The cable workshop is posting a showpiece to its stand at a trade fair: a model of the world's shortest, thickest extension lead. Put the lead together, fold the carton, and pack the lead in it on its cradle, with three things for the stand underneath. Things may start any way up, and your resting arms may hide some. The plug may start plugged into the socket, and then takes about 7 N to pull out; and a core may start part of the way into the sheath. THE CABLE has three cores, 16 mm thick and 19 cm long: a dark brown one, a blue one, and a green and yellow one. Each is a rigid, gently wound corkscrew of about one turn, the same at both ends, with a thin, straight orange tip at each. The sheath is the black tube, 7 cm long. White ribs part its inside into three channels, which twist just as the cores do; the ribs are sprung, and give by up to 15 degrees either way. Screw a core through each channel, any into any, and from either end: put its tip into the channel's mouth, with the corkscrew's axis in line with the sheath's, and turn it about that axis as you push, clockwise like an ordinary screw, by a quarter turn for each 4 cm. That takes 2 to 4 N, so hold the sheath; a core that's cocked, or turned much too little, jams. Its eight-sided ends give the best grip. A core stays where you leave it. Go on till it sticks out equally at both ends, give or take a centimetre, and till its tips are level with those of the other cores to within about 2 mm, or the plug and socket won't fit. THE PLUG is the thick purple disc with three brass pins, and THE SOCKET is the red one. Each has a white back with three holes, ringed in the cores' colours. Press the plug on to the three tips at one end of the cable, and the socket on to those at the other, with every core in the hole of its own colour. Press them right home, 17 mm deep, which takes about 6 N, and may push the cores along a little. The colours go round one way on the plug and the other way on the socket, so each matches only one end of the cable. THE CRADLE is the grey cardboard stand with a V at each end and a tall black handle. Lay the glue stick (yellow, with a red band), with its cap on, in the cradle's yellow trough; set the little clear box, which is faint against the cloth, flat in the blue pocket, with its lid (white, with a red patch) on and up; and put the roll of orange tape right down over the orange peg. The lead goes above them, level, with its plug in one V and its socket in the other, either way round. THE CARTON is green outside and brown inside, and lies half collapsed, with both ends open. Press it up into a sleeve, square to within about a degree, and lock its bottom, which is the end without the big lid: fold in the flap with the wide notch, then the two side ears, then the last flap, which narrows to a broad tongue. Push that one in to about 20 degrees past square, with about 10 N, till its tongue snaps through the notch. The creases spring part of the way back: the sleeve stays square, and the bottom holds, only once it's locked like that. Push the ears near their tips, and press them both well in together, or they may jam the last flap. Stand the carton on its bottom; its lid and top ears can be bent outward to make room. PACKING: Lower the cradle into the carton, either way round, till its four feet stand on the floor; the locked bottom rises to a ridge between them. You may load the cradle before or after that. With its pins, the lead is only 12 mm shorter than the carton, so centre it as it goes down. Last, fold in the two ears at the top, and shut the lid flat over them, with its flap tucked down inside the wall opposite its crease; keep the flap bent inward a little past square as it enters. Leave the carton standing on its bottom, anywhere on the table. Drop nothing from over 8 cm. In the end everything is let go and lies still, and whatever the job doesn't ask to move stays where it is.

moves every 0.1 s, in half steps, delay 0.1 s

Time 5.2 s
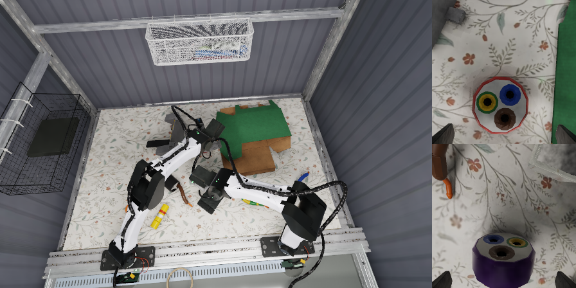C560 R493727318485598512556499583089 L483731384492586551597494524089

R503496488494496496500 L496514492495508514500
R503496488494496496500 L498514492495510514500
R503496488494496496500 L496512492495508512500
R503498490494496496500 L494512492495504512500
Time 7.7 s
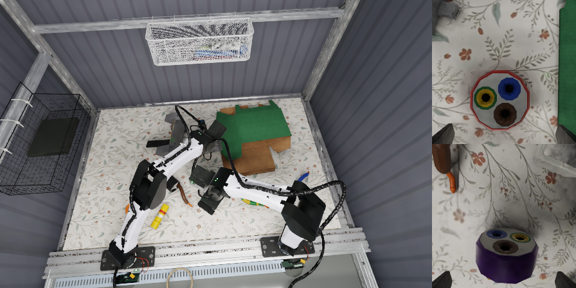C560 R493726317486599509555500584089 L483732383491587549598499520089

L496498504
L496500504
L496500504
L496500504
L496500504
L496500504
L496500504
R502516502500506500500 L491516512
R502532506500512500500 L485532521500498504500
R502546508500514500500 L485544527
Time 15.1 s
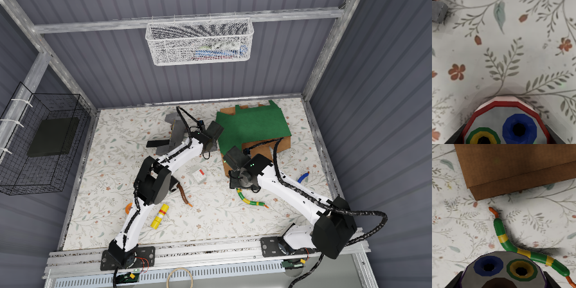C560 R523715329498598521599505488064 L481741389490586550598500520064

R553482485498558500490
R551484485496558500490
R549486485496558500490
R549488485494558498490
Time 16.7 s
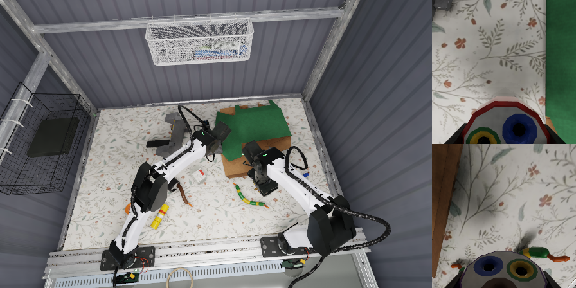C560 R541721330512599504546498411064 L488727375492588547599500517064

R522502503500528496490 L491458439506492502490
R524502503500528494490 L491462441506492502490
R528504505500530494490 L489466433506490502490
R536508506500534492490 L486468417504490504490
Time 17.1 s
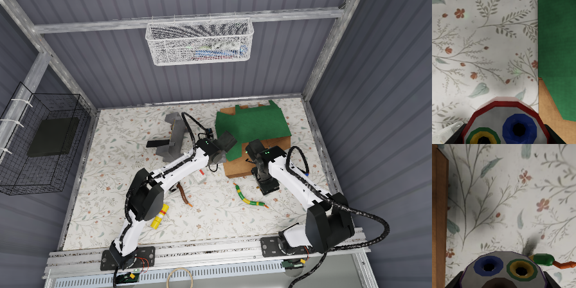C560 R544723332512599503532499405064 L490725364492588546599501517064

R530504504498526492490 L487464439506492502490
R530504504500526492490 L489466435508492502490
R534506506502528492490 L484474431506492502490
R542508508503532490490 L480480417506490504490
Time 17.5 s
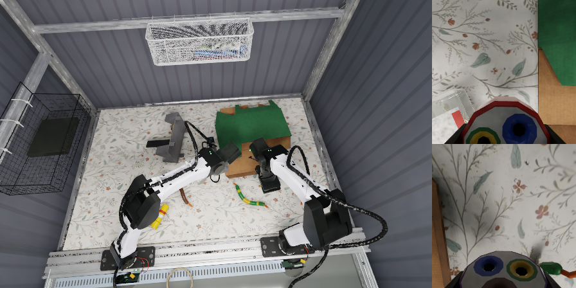C560 R547725334513599501518498402064 L492724352491589546599501517064

R536504504501524490490 L481478441506490502490
R536508506501524490490 L483480437508490502490
R540512506503526490490 L479486433508490502490
R546518506503532490490 L474494421506490504490
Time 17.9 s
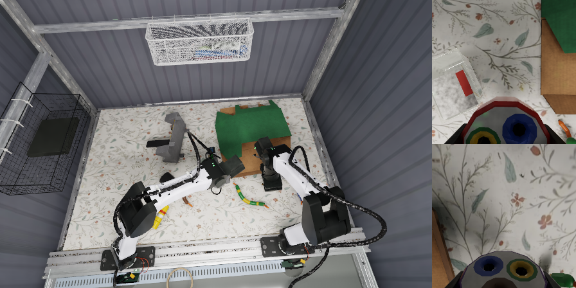C560 R552728336514599500505499400064 L493725341491589545598501518064

R538510504501524490490 L479488443508490502490
R524514501501514490490 L483492441508490500490
R516522499501506490490 L481500439510488501490
R514532497500504492490 L480508427510488501490
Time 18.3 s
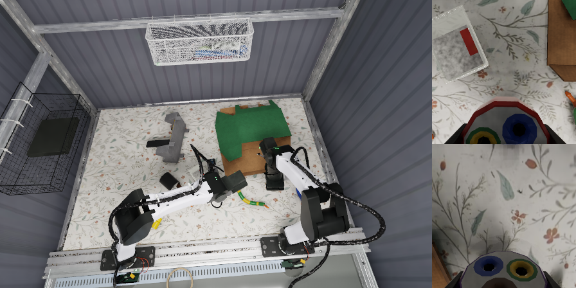C560 R555733337515599499495500400064 L493727329491589545598501519064

R512524497500504492490 L486520427510488501490
R512514501502502492490 L489530433512490501490
R512506503502502492490 L487532449512488501490
R512506501500502492490 L482526467512488503490
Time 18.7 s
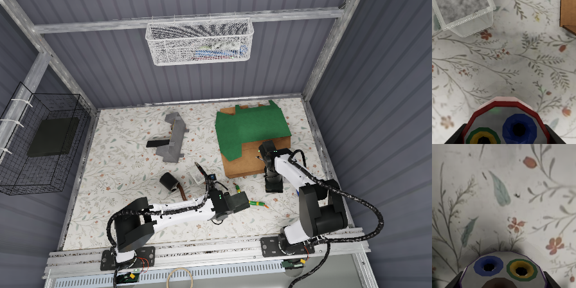C560 R556736336515599498494498400064 L495733316491588546598500520064

R512508501500502492490 L481526487512488503490
R512510501500502492490 L478532501510490505490
R512510501500502492490 L474538505508492508490
R512512501500502492490 L474538505507494510490
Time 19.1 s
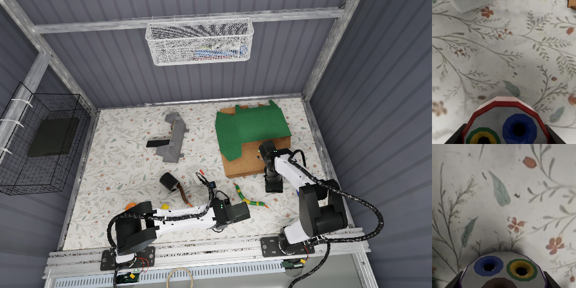C560 R556736336515599498494499400064 L496736313493588547597496523064

R512512501500502492490 L474536505507496512490
R512512501500500492490 L472532505505498512490
R512512501500500492490 L472526507505498512490
R512512501500500492490 L472522507505498512490
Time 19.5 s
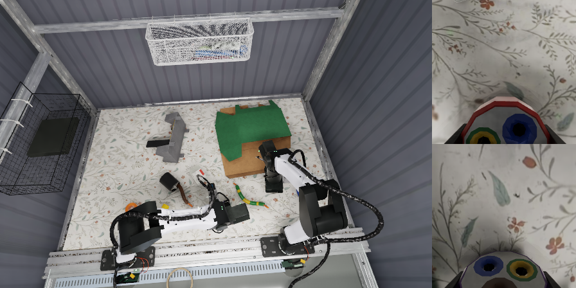C560 R556736336515599498494499400064 L496740314493588548597495524064

R512512501500500492490 L474522505505498514490
R512512501500500492490 L472520503505498514490
R512512501500500492490 L470516502505498514490
R508508500502500494490 L468510506503496512490
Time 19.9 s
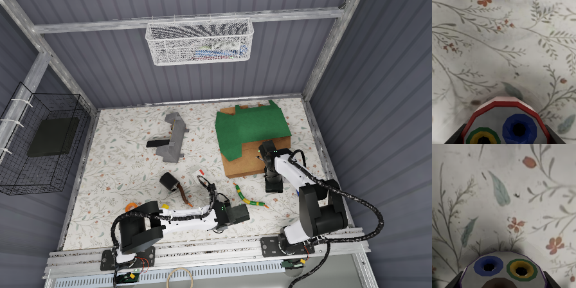C560 R556736336515599498494499400064 L496741314493587548597495524064

R504504500502498494490 L468504508503496512490
R506504500502498494490 L470504506503496512490
R506504500502498494490 L470504504503498512490
R506504500502498494490 L470504504503498512490
R506504500502498494490 L470504504503498512490
R506504502502498494490 L470504504503498512490
R506504502502498494490 L470504504503498512490
R506504502502498494490 L472504505503498512490
R506504502502498494490 L472504505503498512490
R506504500502498494490 L472504505503498512490
R506504500502498494490 L472504505503498512490
R508504502502498494490 L472504505503498512490
R508504502502498494490 L474504503501498510490
R506504502502498494490 L482504503502498508490
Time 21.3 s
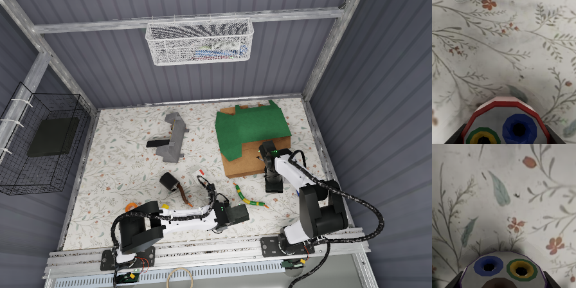C560 R556736336515599498494499400064 L494741314490586549597498524064

R506504500502498494490 L488502501
R506504502502498494490 L492502500
R506504502502498494490 L494502500
R506504500502498494490 L496502500
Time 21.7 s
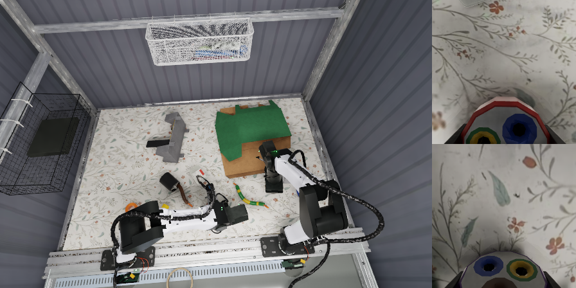C560 R556736336515599498494499400064 L493741314488586550597499524064

R506504502502498494490 L496502500
R506504502502498494490 L496502500
R506504502502498494490 L496502500
R506504502502498494490 L496502500
R506504502502498494490 L496502500
R506504502502498494490
R506504502502498494490
R506504502502500494490
R506504502502500494490
R506504502502498494526 L500502500500500500525
R506504502502498494526 L500502500500500500525
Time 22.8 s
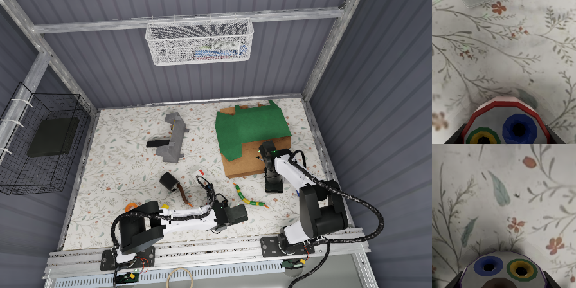C560 R556736337515599498494499400065 L493741314488586550597500524065

R506504500502498494522 L500502500500500500522
R508496496498498494500
R508494494496498494500
R508492492496498494500
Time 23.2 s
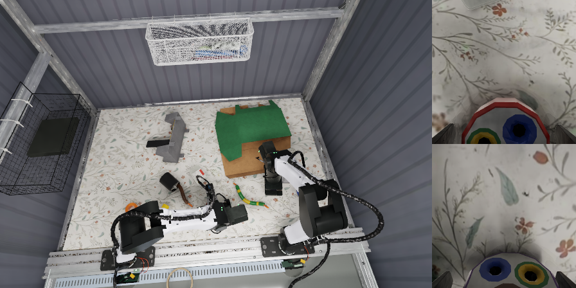C560 R555738338514599501494502400088 L492741315488586550597500524087

R508492492496498494500
R506492492496498494500
R500460492498498494500 L507472482498500498500
R494428494500498494500 L514442467498500496500
R490402493500498494500 L516418455
R488388493 L525400451500502492500
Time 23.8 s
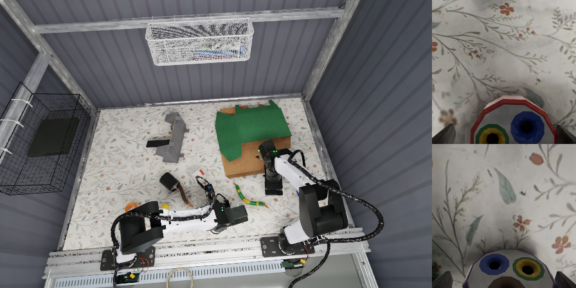C560 R554733339514599502494502400088 L492739312485586549597502525087

R497416484498500494500 L518416465501502490500
R505450474492500492500 L505438480500500492500
R511476473490500491500 L498466492498498496500
R513484481492500492500 L500480498
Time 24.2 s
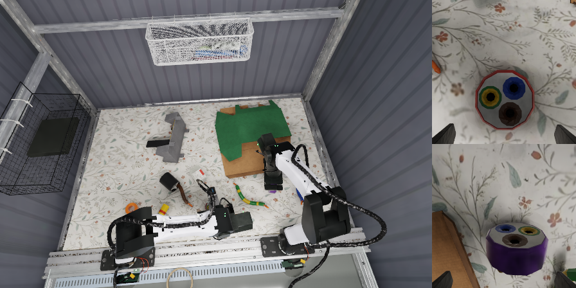C560 R553725339514599502494503400088 L494732308487586550597501524087

R511486487494500492500 L504484500498498496500
R511486489494500494500 L506482500
R511484489494500494500 L506482500
R509484488494500494500 L508482500
R507484488496498494500 L508482498
R507484490496498494500 L508482498
R507484490496498494500 L508482498
R509484490496498494500 L508482498
R509484490496498494500 L508482498
R509484490496498494500 L510484499
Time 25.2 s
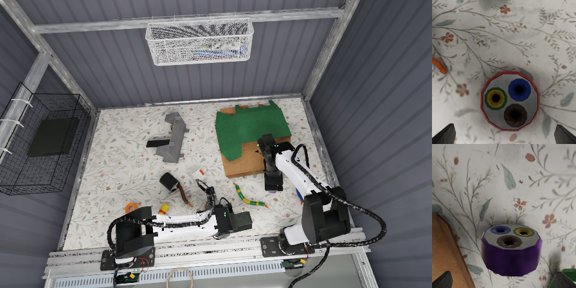C560 R553725338514599501494502400088 L493731308486586550597502525087

R507484490496498494500 L510486499
R507484490496498494500 L506490498
R506486492496500494500 L502492498
R506486494498500494500 L502492498
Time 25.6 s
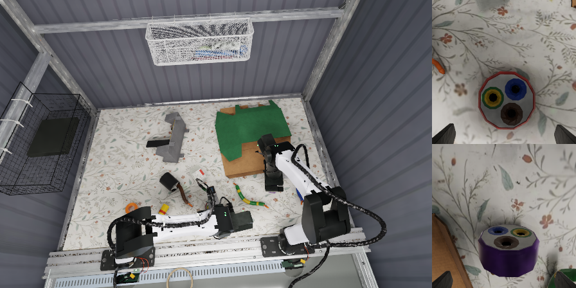C560 R553725338515599500494501400088 L494731308486586550597501525087

R506486496498500494500 L504492498
R506486496 L504492498
R508486496 L504492498
R508486498 L504492498
R508486498 L504492498
R506486498 L502492498
R506486498 L502494498
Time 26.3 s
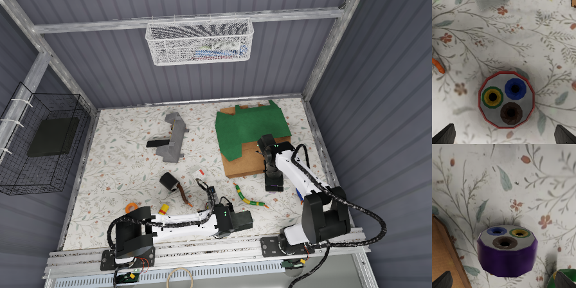C560 R553725337515599500494501400088 L494730308487586549597500525087

R506486496 L502496498
R506486496
R506486496
R508486498
R492480492500488496460 L500474500500502498495
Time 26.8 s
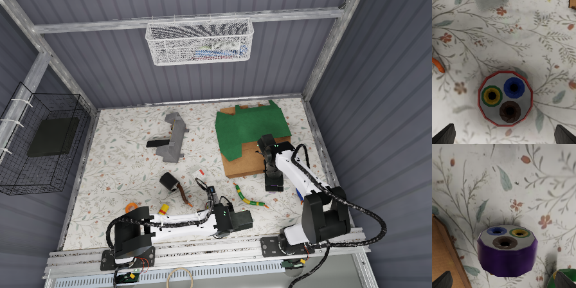C560 R553725337515599500494500400088 L494730308487586549597500525087

R475478485502476498460 L500448500500502498495
R459478480504464500467 L494422508504500494500
R453476480506458502487 L487410513506496494500
R465480480504466500494 L479430513504496498500
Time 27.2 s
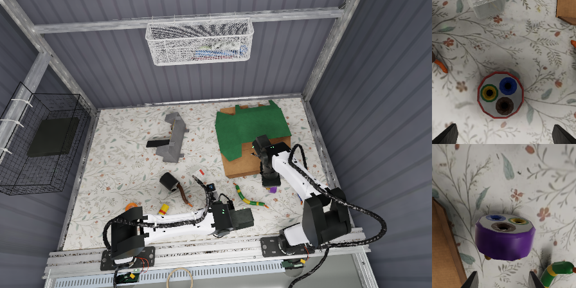C560 R547723336515599504508503400037 L495720308492586550597495525083

R465486480504462502500 L462452530509492488500
R459490480504458502500 L446470545513488479500
R453490480506450502500 L433478559516482467500
R449492481508448504500 L441476565516480459500
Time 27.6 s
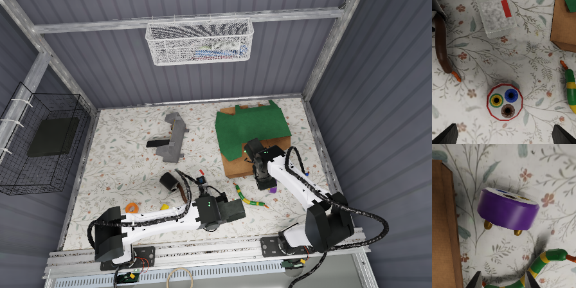C560 R540721333513599508527505404037 L486712314496586552593485533083

R449494485510448505500 L452480568516480455500
R451494487510448507500 L458486566514480455500
R464496492508462504500 L482496545510488466500
R462496492510462507500 L484496545510490466500
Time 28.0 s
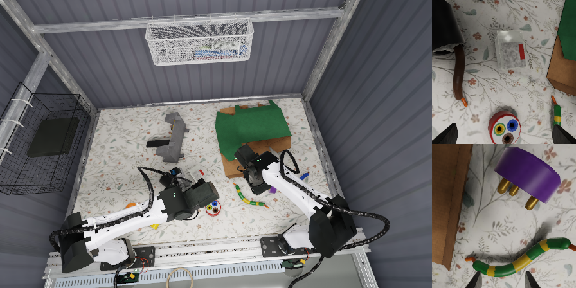C560 R533721331508599514549508413037 L474707323505582557582464545083

R456498492510458507500 L481494551510490464500
R462496492508464506500 L484500541508492470500
R458496494510462507500 L480490547510490466500
R454496496510458509500 L481486551512490461500
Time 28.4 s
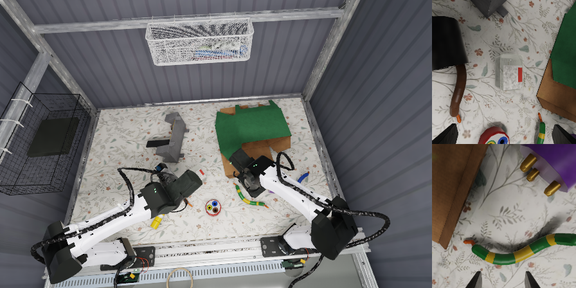C560 R528721329505598517563510423037 L468705329512579561571451550083

R460496494510466509500 L488494541510494468500
R456496496510462509500 L481486549512492467500
R452496493511458511500 L483480555514492463500
R458496494510464509500 L490488546512494469500
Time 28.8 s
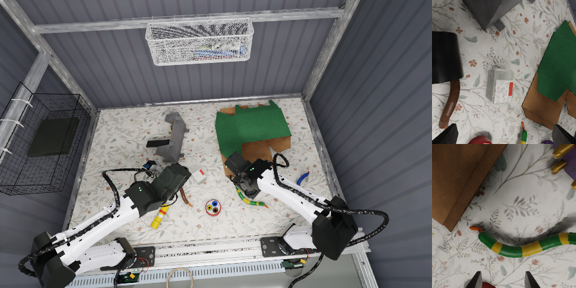C560 R523721328500598521576514436037 L461703336517575564558439555083

R454498494509462511500 L483478549516492465500
R448500495509458511500 L485472555518492461500
R454500494507464510500 L490476548518494467500
R450504493508460508500 L483468553520492465500
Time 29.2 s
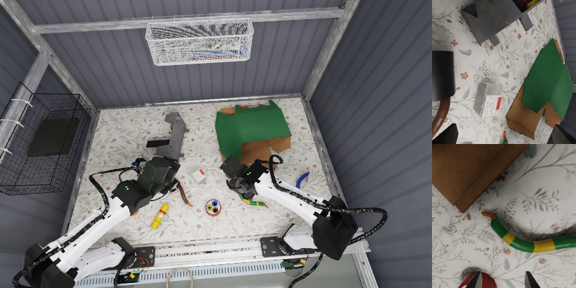C560 R517722327494597524585517451037 L453701343521569569542430558083

R446508493506458508500 L481464557522492461500
R452510493506464506500 L485468551520492465500
R448512493506460506500 L479462555522490463500
R444510493508456508500 L479456559526492459500
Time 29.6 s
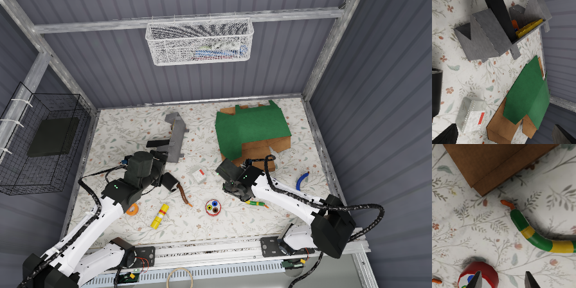C560 R512723326490596525592519465037 L447697348524563574527422557083

R450506493506462508500 L483460551524494465500
R444504491507460510500 L477464559522490463500
R438504491509456513500 L476468567522490461500
R446502491507462510500 L483476559520494467500
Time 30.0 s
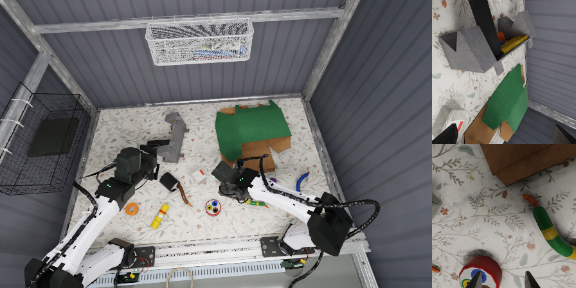C560 R506724325483595525596521483037 L440693355527554580508416554083

R442504493507458512500 L475478563520490465500
R436504493509456513500 L475470565520490461500
R444502493507462512500 L481468555520494467500
R436500491509458513500 L479468557522492467500
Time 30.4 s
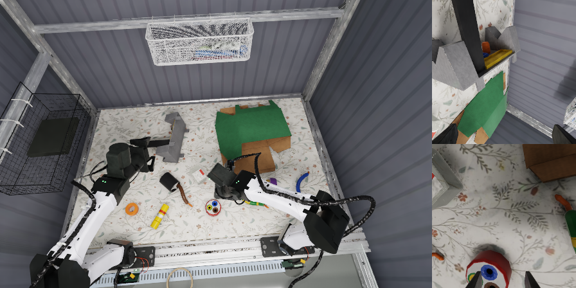C560 R500726323477594524597523501037 L432692363525548584490415552083

R432498490511454515500 L483462557522494467500
R420498490513446517500 L483466555522494469500
R412494489513442519500 L488468547519494475500
R410492491513442519500 L502466536521500483500
